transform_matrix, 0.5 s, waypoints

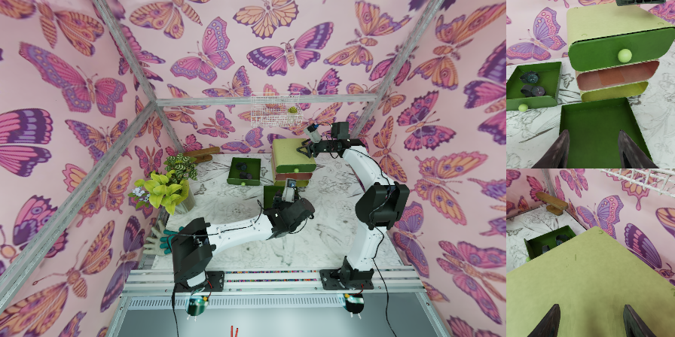R 537 -176 258, 52 71 -48, 80 -60 -3, 59. L 300 -64 205, 91 -13 -40, -17 -98 -7, 47. Camera -47 69 797, 64 0 -77, -1 -100 -2
right matrix: 0.306 0.797 0.521 0.537 0.367 -0.603 0.708 -0.176 0.879 -0.025 -0.477 0.258; gripper: 0.059
left matrix: 0.383 -0.166 0.909 0.300 -0.125 -0.984 -0.127 -0.064 0.915 -0.065 -0.397 0.205; gripper: 0.047

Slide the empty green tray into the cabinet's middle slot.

right matrix: 0.296 0.798 0.524 0.541 0.371 -0.602 0.707 -0.178 0.880 -0.015 -0.474 0.261; gripper: 0.060
left matrix: 0.334 -0.046 0.941 0.182 -0.030 -0.999 -0.039 -0.070 0.942 -0.015 -0.335 0.057; gripper: 0.046
